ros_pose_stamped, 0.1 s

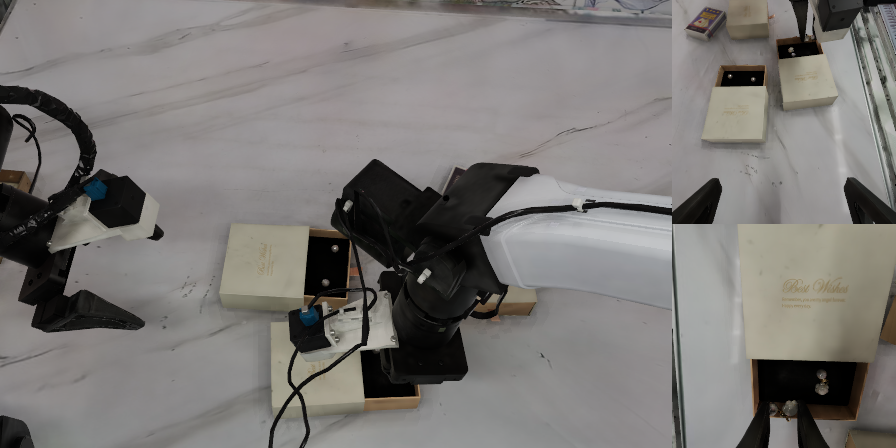R 160 -34 59, -7 15 -99, 99 17 -4, 22. L 198 215 131, 4 -73 -68, -100 -3 -2, 92. Camera -111 9 707, 55 4 -83, 8 -100 1
right_pose: {position: {x: 0.1599, y: -0.0340, z: 0.0585}, orientation: {x: -0.644, y: -0.760, z: -0.037, w: 0.075}}
right_gripper: {position: 0.0217}
left_pose: {position: {x: 0.1982, y: 0.2152, z: 0.1308}, orientation: {x: 0.656, y: -0.639, z: 0.296, w: 0.272}}
left_gripper: {position: 0.0923}

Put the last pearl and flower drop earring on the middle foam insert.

right_pose: {position: {x: 0.1615, y: -0.0338, z: 0.0627}, orientation: {x: -0.649, y: -0.756, z: -0.051, w: 0.065}}
right_gripper: {position: 0.0192}
left_pose: {position: {x: 0.1982, y: 0.2150, z: 0.1309}, orientation: {x: 0.655, y: -0.640, z: 0.296, w: 0.272}}
left_gripper: {position: 0.0936}
